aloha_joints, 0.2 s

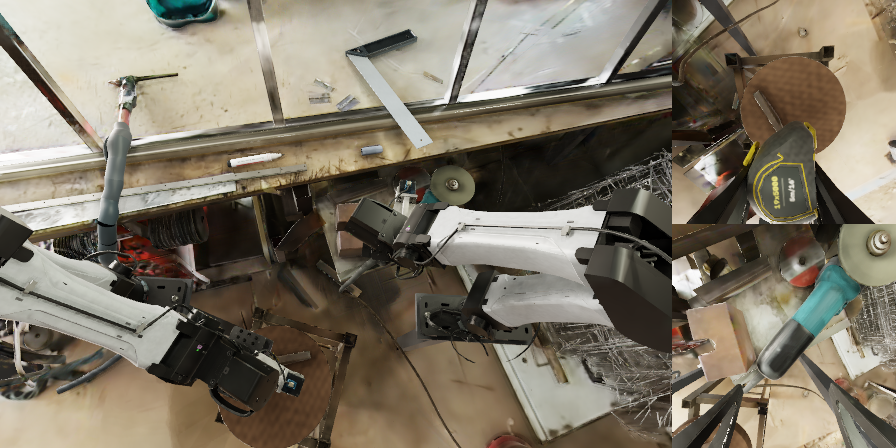R joints 62 75 27 -34 22 65, 143 -180 128, 37 -6 -93, -8 -100 3, 90. L joints -114 92 36 -21 -1 -8, -108 72 103, -7 -21 -97, -96 29 1, 55. Camera -101 -67 823, 37 2 -93, 6 -100 0
[-1.994, 1.601, 0.626, -0.369, -0.015, -0.134, 0.58, 1.087, 1.316, 0.474, -0.602, 0.376, 1.138, 0.95]

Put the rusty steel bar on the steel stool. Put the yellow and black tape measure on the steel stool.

[-2.084, 1.740, 0.621, -0.186, -0.028, -0.136, 0.15, 1.010, 1.379, 0.495, -0.571, 0.423, 1.234, 0.95]
